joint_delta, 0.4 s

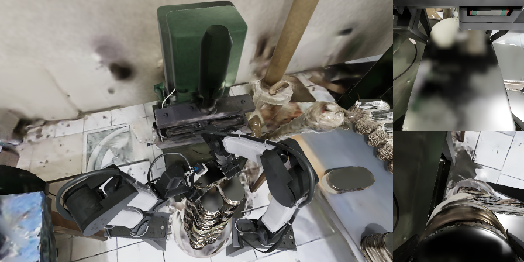R joints 37 100 61 -52 14 93, 255 -88 36, 12 -21 -97, -83 -56 1, 91. L joints -43 78 2 44 12 7, 187 12 37, 48 -72 -51, -83 -56 1, 91. Camera -127 30 842, 56 2 -83, 6 -100 2

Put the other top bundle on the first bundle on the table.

R500500500500500501461 L500499499500501500460
